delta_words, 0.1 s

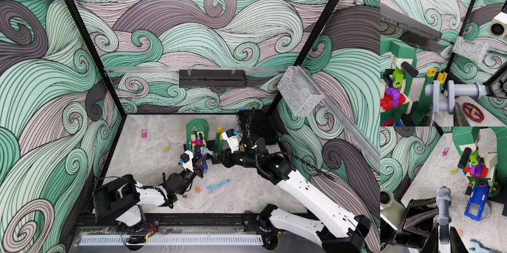R 116 604 347, -73 52 44, 68 52 52, 15. L 59 645 366, 58 -20 79, 72 -31 -62, 24. Camera 887, 0 76 64, 100 0 0

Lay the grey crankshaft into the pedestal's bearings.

R down 1 tipaway 0 close 15 L tipaway 0 close 24
